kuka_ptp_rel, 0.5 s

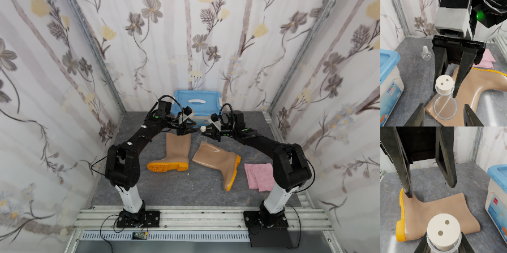R joints 20 101 69 3 -55 -23, 386 -22 216, 19 94 -29, 98 -21 -4, 31. L joints -18 103 87 -29 59 40, 384 35 258, 10 -92 -37, -99 -11 1, 45. Camera -134 51 882, 64 1 -77, 0 -100 -1

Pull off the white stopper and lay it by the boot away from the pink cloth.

R: PTP_REL {A1 0.11, A2 -0.25, A3 -0.58, A4 1.06, A5 0.33, A6 0.52}
R: GRIP(20.2)
L: PTP_REL {A1 -0.09, A2 -0.14, A3 -0.06, A4 0.18, A5 -0.09, A6 -0.31}
L: GRIP(44.2)
